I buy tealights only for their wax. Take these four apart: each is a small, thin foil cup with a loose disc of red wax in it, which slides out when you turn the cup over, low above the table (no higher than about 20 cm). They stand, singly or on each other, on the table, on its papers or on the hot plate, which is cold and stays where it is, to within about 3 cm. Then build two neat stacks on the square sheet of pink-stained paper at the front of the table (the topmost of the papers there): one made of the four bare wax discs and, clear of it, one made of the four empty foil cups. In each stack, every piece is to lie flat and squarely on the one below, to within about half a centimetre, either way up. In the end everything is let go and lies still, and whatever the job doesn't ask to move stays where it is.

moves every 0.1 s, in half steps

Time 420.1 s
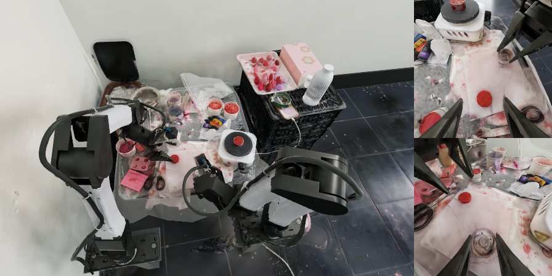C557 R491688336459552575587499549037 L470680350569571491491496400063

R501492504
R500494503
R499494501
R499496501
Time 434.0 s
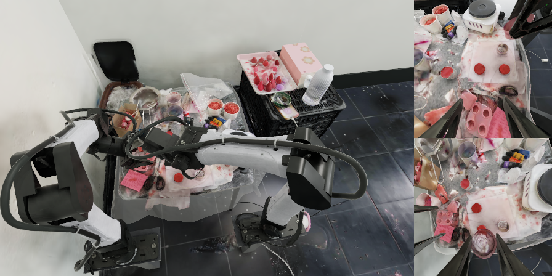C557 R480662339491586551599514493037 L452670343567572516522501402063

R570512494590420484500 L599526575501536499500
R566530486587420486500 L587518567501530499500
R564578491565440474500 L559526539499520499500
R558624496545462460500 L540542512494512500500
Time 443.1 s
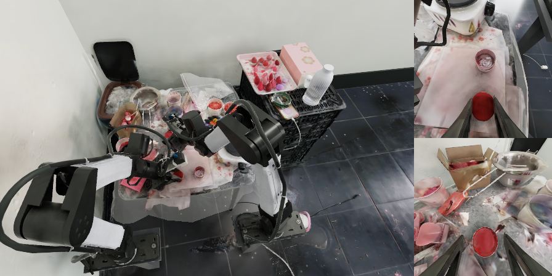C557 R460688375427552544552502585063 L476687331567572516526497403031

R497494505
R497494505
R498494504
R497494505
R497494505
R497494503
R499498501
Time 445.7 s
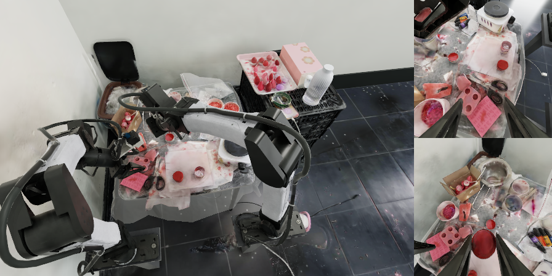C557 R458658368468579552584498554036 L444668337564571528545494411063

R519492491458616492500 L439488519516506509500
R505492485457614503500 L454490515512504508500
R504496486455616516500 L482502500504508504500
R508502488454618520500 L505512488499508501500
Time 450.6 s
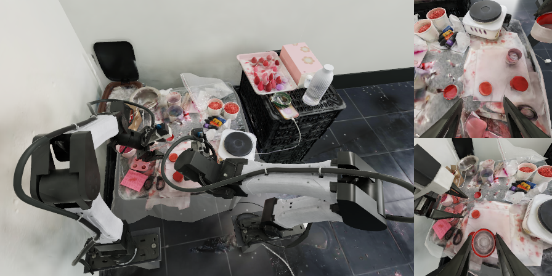C557 R487663338464558573593518532036 L465676352569572512517501401063

R547590495547458471500 L535540503490502498500
R528594499524476467500 L517540495492498500500
R520576498513486472500 L512536492492496500500
R508540503509494484500 L506524492493496501500
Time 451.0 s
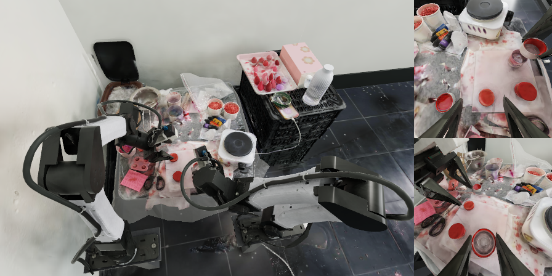C557 R491678337458552574588504547036 L468680353569572510516499401063

R507524505508498490500 L503516492494498500500
R507510505506500495500 L502510493
R505500506504500496500 L500510494
R504494504506502497500 L502510496
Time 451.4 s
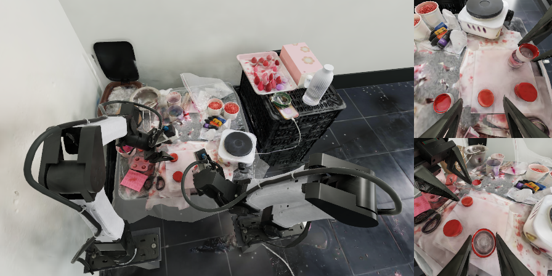C557 R491681336458553574587501548036 L468681353569572510516498401063

R503492506506502497500 L502510496
R503492506506502497500 L502508496
R503492506507502499500 L502504496
R503492506506502500500
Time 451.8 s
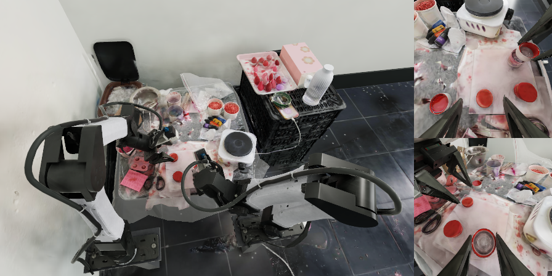C557 R491680337458552574587501549036 L468682352569572509517496401063

R504494504
R504498502
R504498502
R503498500
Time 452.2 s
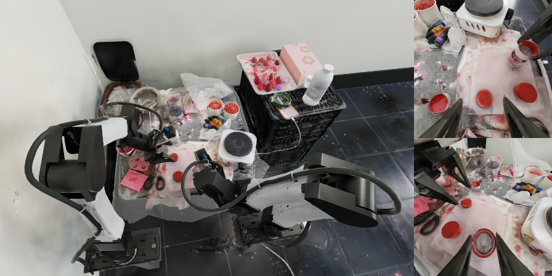C557 R492680337459551575588499548036 L468682352569572509517496401063

hold
hold
hold
hold
hold
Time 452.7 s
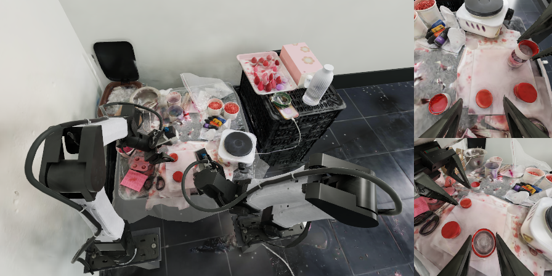C557 R492680337459551576588499548036 L468682352569572509517496401063

hold
hold
hold
R500508500 L499506499
R501514501 L499512496
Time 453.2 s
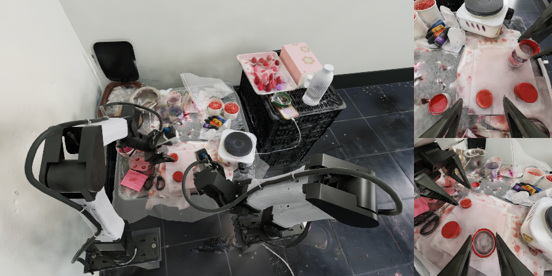C557 R492680337459550576588500548036 L468682352569572509517497401063

R501518501 L502524496
R503522500 L504532499
R503520500 L506536497
R500516500 L506536495
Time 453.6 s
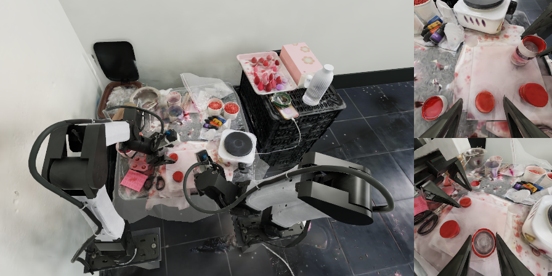C557 R492682337458550576588500548036 L469687352569571510516498401063

R500512500 L504528496
R500510500 L503522497
R499508501 L501514499
R499508501 L500510497
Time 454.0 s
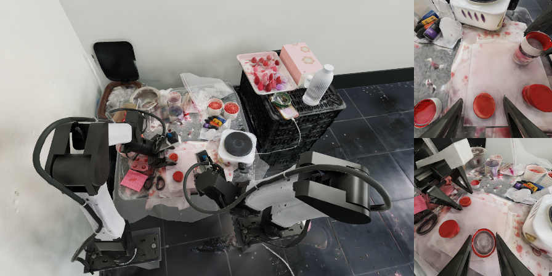C557 R492682337459550576588500548036 L470689352569571510516498401063

R500506500 L500508497
R500504500 L500506497
L499506499
L499506499
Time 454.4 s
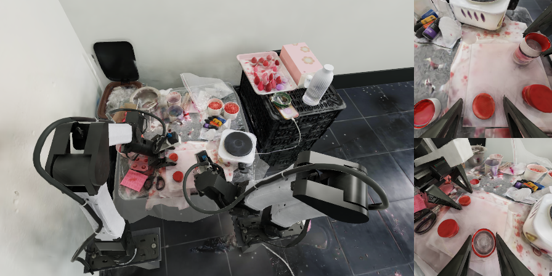C557 R492683337459551576588500548036 L470690352569572510517497401063

L499506499
hold
hold
hold
hold
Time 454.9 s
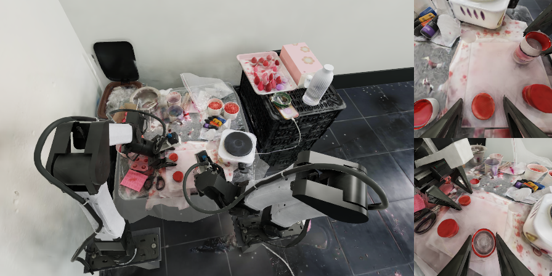C557 R492683337459551576588500548036 L470690352569572509517497401063

R500500500500500500535 L500500500500498500462
R500500500500500500535 L500500500500498500462
R500500500500500500517 L500498500500500500482
L500498500500500500494
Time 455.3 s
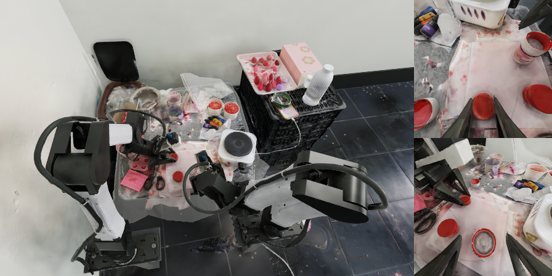C557 R492683337459551576588500548070 L470690352569572509517496402031

L500498500500500500494
L500498500500500500494
R484454506502500509500 L500458521511500501504
R470406511508500517500 L501420540520500501500
R472366528510490520500 L503384530521500500500
R481348544512478519500 L508358517521498500500
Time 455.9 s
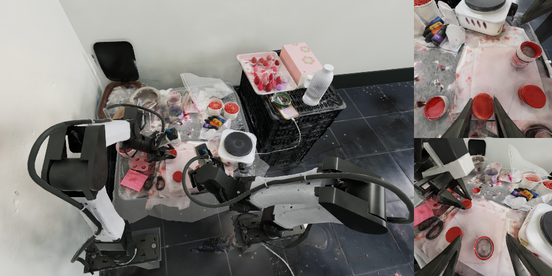C557 R492672340457548576588502548070 L469682352569572511518498402031

R489408580508450503492 L522396450513494499500
R477462606507420493492 L534444394504488499500
R416496592505414488500 L533486376496486498500
R350502557503412492500 L527504398493482498500
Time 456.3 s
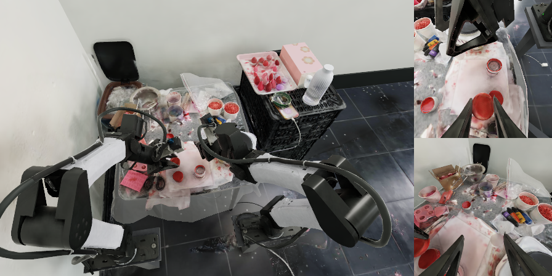C557 R491669361445551566577500564063 L475673336568571515520502402031

R318490546507434502500 L511526450492484500500
R330482562510462505500 L503546476487488501500
R366506561507472505500 L497544494490492501500
R399524567503474506500 L499534496493496501500
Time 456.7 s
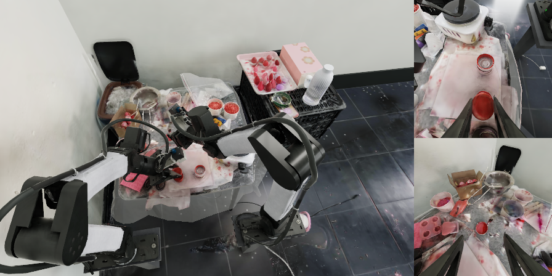C557 R467672372431550553561499579063 L476680331568572516525498403031

R434534549501478504500 L500514500
R453530532501482504500 L501504501
R477536504499486501500
R491544490496490498500
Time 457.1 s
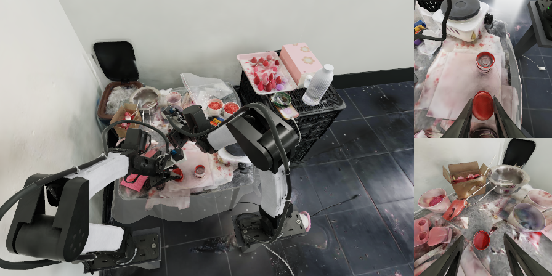C557 R462680376428550547555500584063 L476681331567572516526497403031

R495530488496492498500
R498520489496496498500
R498510491
R499508493
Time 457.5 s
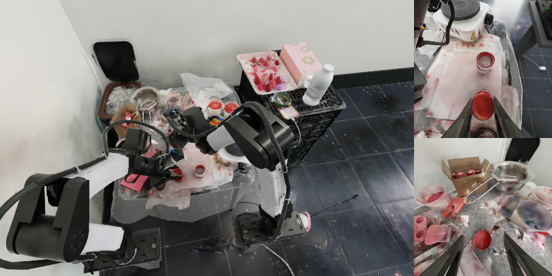C557 R461683376427551546554500584063 L476681331567572516526497403031

R499508493
R499508493
R499508493
R497506494
R497504497
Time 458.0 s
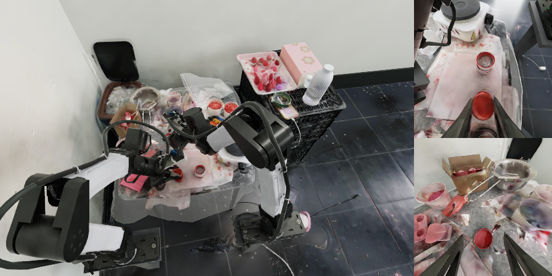C557 R462684375427552545553501585063 L476681331567572516526497403031

hold
hold
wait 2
R480486505504496504500 L500508500
R463476509510494508500 L501514499
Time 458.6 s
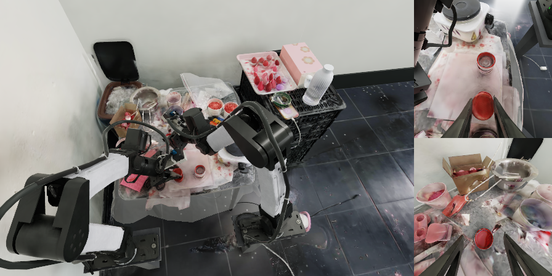C557 R461684375427551545553501585063 L476681332567572517526498403031

R464488514508496506500 L500518497
R465500515508498506500 L500516497
R474508513504498504500 L500512500
R481512512 L500510500
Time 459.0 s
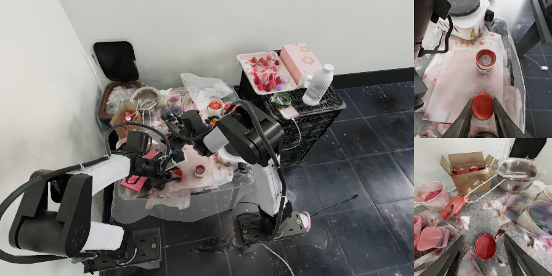C557 R458688376426550544552501586063 L476683331567572517526498403031

R498520507500502500500 L499506499
R514528504497504497500 L500504497
R514522504
R510516499
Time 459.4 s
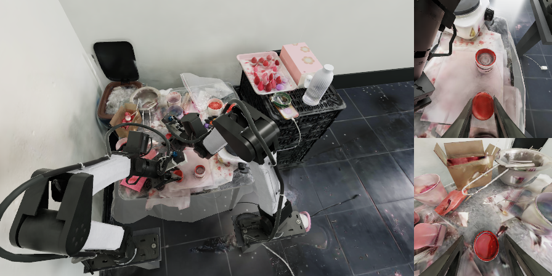C557 R459691375426551544552501586063 L476684331567572516526497403031

R505506503
R505502503
R505502503
R505502503
R504502504
R504500504
R504500504
R504500504
hold
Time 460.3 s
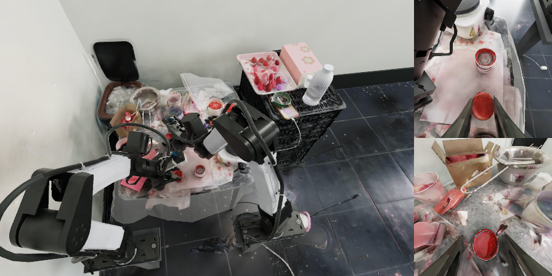C557 R459692375427552544552501585063 L476684331567572516526497403031

hold
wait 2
R500500500500500500468 L500500500500500500540
R500500500500500500468 L500500500500500500540
R500500500500500500486 L500500500500500500523
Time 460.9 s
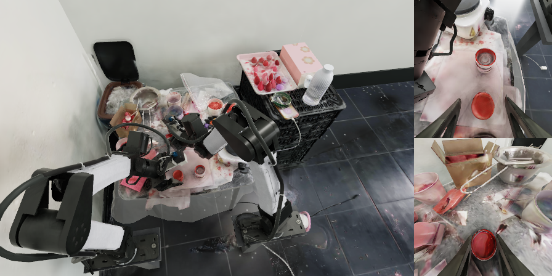C557 R459692375427552544552501585036 L476684331567572516526497403070

R500500500500500500495
R500500500500500500495
R500500500500500500495
R500500500500500500505
R488446514507500507500 L502458517509500498500
R476390527515500514500 L504414534519500497500
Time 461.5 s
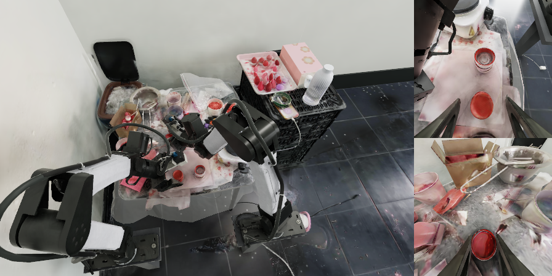C557 R460692375427552544552502585036 L476683331567572515526496404071

R479342524515500514500 L485370537520498495500
R480296523516500515500 L465340539523494493500
R483282508511522506500 L409390536516488494491
R483294493503542495500 L365442538513484496491
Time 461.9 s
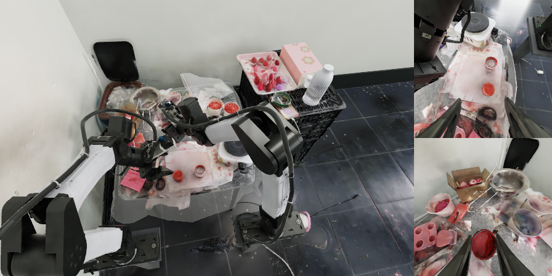C557 R460672376432557546557501582036 L466667334566572521535495407066

R488358484487570482500 L352478533514488498495
R491410484477588478500 L361484531520494501500
R505440490470604479500 L391484528524502506500
R510448499470612484500 L412486525524506508500
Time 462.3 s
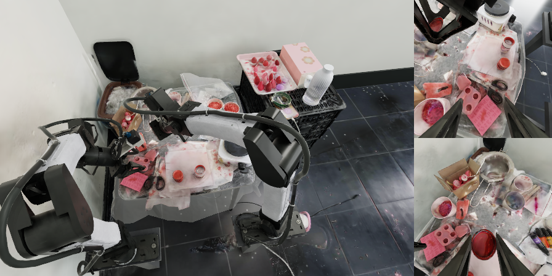C557 R460662368468580551583497556036 L444668337563572527545494411063

R503460495463614495500 L441486518519506507500
R494468487461614505500 L457486515517506507500
R492474488460616515500 L484494501508508500500
R493480490458618522500 L505506488501508499500
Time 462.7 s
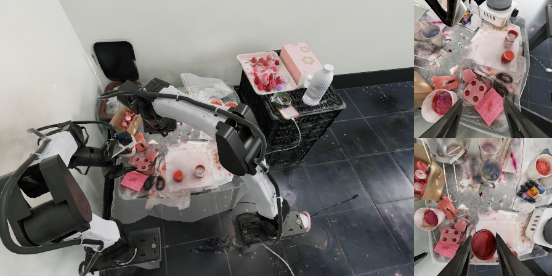C557 R463660364505594535600493504036 L439669337563572528544497410063

R491488481456616532500 L509504489500506497500
R487494474453614537500 L506500492
R495494461447610543500 L503498495
R497494449444606545500 L502496496
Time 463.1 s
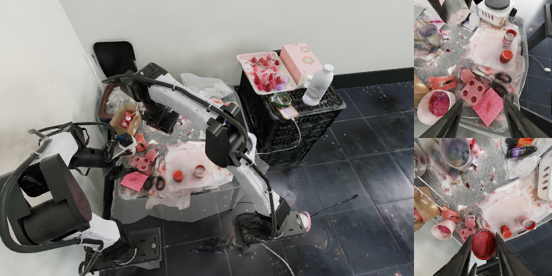C557 R464662361505600507587500450036 L439669336563572527543497410063

R496502442441598553500 L503496497
R491496439441594563500 L503496497
R488496441442578576500 L503496497
R488504441440562586500 L501498499
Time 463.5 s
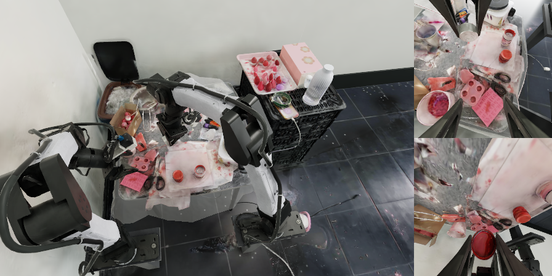C557 R465669358477597489557504418036 L439669336564572527542497409063

R489510446440536586500
R490508444440518583500
R487496453450506570500
R487486455456500556500
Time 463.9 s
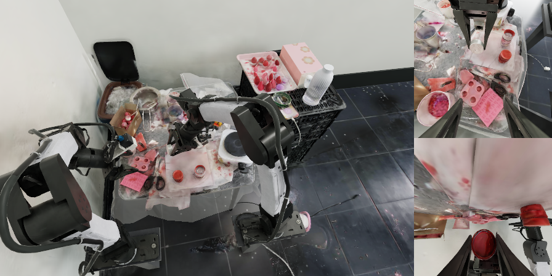C557 R465679353436572474538501407036 L440669336564572527541497409063

R482466468469496544500
R486464475477494534500
R490472482483494523500
R492480485489496515500
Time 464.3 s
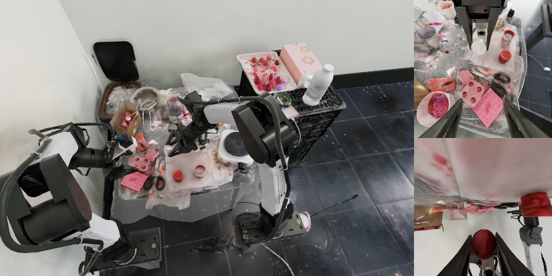C557 R464676351426559468538498408036 L440669336564572527541497409063

R493486490494496511500
R495490491494498508500
R496490493495498507500
R496492493496498504500
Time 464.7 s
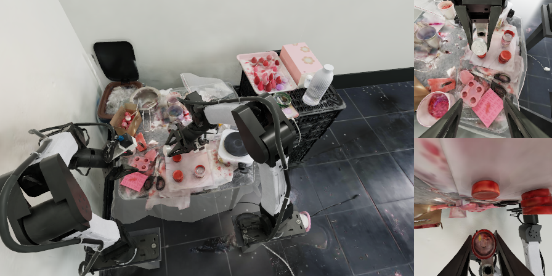C557 R463675351425557467539497408036 L440669336564572527541497409063

R497494494
R499494496
R500496497
hold
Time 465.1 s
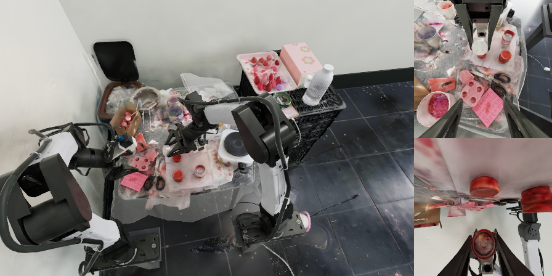C557 R463675350424555466539497408036 L440669336564572527541497409063

hold
hold
R491464505515498492500
R484428512529494485500
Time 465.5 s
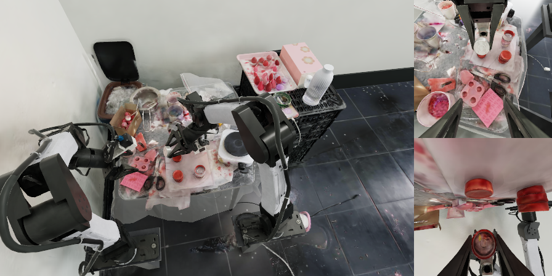C557 R464675349427558464539492408036 L440669336564572527541497409063

R492420518545484460500
R498420515557472444500
R515430514572458433500
R527442518580450431500
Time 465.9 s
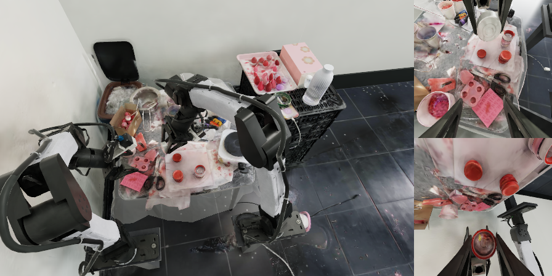C557 R465661346454582466551493414036 L440669336564572527541497409063

R537464520586440431500
R544482522586434431500
R559490517587428435500
R569484514590424441500
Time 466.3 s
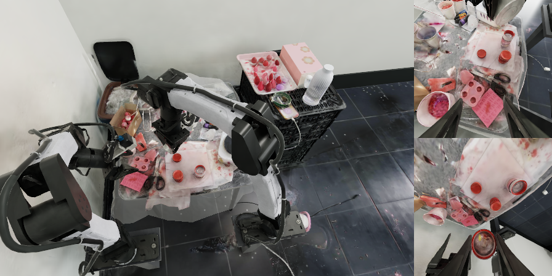C557 R470659342493599490577499436036 L440669336564572527541497409063

R573478512592420450500 L509488519505504503500
R572464514596418460500 L516478539510506505500
R564460518598416471500 L551486557510514505500
R563464516598416474500 L581498572510520505500
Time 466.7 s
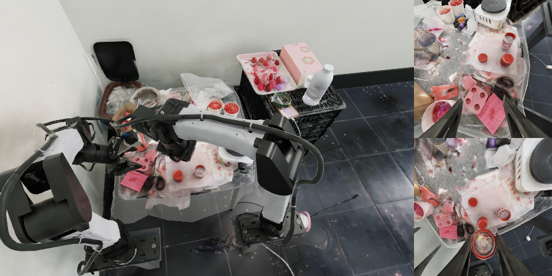C557 R479660339503595532597506474036 L445669340565572525535501406063

R565468512597418480500 L609516574503522500500
R565470509597418485500 L619526573499522499500
R566480505597420491500 L608520567497518497500
R567492499595424492500 L595512560497514500500
